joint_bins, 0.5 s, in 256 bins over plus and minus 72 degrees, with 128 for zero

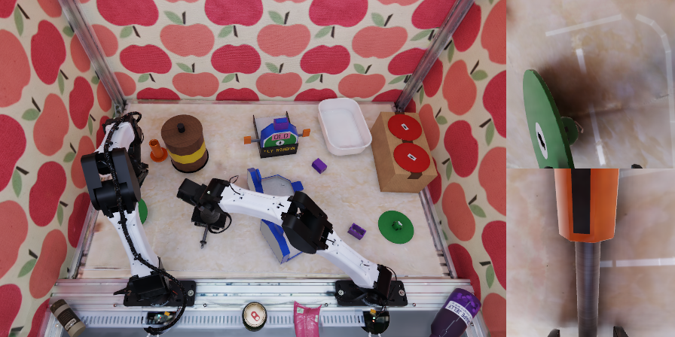R joints 66 144 124 -59 -3 75, 213 185 17, 3 19 -98, -16 -97 -20, 33. L joints 15 124 96 -83 -15 -66, 306 432 63, -40 17 -90, 89 -18 -43, 48. Camera -141 50 963, 51 -1 -86, 0 -100 1

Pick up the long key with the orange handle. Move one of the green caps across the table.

128 128 128 128 128 128 86 128 128 128 128 128 128 128
